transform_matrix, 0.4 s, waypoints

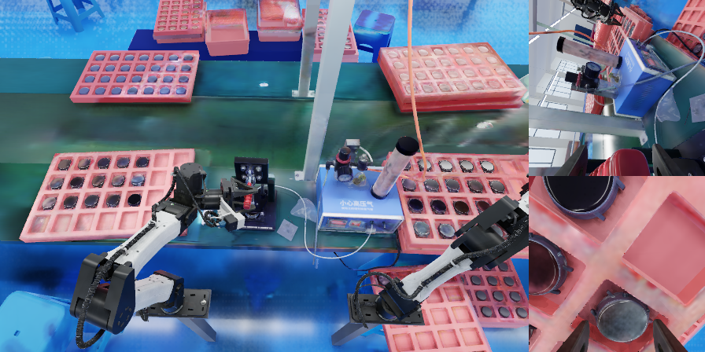R 221 -662 107, 10 -16 -98, -80 -59 2, 53. L 237 83 222, 17 -96 -22, -41 14 -90, 54. Camera -196 35 978, 56 2 -83, 3 -100 0
right matrix: 0.586 -0.804 0.099 0.221 -0.788 -0.594 -0.159 -0.662 0.187 0.015 -0.982 0.107; gripper: 0.053
left matrix: -0.896 -0.410 0.170 0.237 -0.244 0.135 -0.960 0.083 0.370 -0.902 -0.221 0.222; gripper: 0.054

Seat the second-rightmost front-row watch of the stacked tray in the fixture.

right matrix: 0.595 -0.799 0.088 0.219 -0.790 -0.602 -0.116 -0.659 0.145 0.000 -0.989 0.091
left matrix: -0.856 -0.487 0.176 0.235 -0.282 0.154 -0.947 0.085 0.434 -0.860 -0.269 0.206; gripper: 0.052
